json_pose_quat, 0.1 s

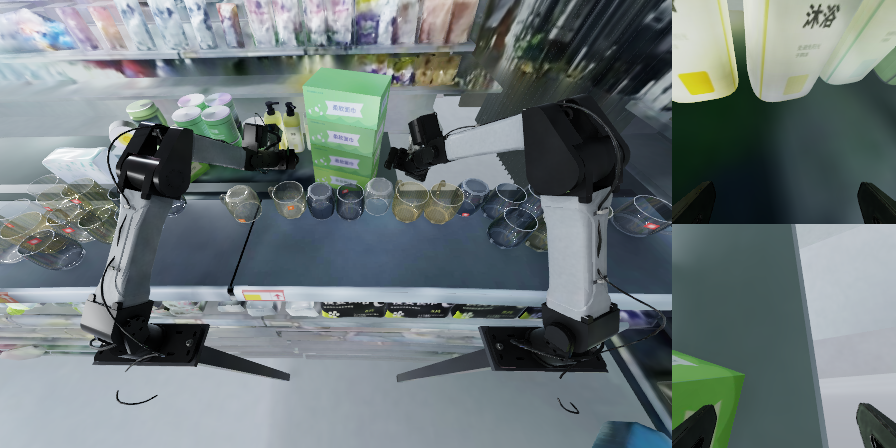R 540 -195 24, 61 22 -76, -10 -93 -36, 92. L 624 209 1, 74 -30 -60, -24 -95 18, 92. Camera -76 -3 545, 59 3 -81, 1 -100 -3
{"right": {"position": [0.540, -0.195, 0.024], "rotation": [0.156, -0.931, 0.106, -0.312], "gripper": 0.092}, "left": {"position": [0.624, 0.209, 0.001], "rotation": [0.135, 0.891, -0.071, 0.427], "gripper": 0.092}}

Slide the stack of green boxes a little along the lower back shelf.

{"right": {"position": [0.542, -0.189, 0.025], "rotation": [0.158, -0.929, 0.107, -0.317]}, "left": {"position": [0.624, 0.209, 0.003], "rotation": [0.134, 0.891, -0.069, 0.428]}}
